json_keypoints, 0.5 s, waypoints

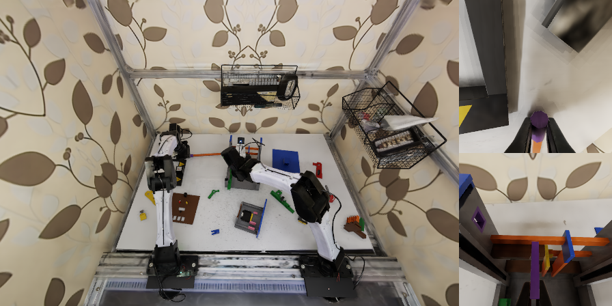R 464 25 142, 86 -10 -51, -11 -99 1, 4. L 562 325 18, 30 -20 -93, 95 12 28, 16. Camera -127 70 889, 63 1 -78, 1 -100 -1
{"right": {"points": [361.5, 36.9, 203.0, 465.6, 36.9, 142.1, 462.9, 12.7, 142.4]}, "left": {"points": [525.7, 349.0, 130.4, 579.0, 327.3, 23.5, 544.2, 322.9, 13.3]}}

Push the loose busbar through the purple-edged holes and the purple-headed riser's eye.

{"right": {"points": [361.2, 37.0, 203.0, 465.2, 34.7, 142.3, 462.9, 14.9, 142.6]}, "left": {"points": [532.7, 355.5, 165.2, 593.2, 330.6, 64.2, 575.2, 328.0, 56.0]}}
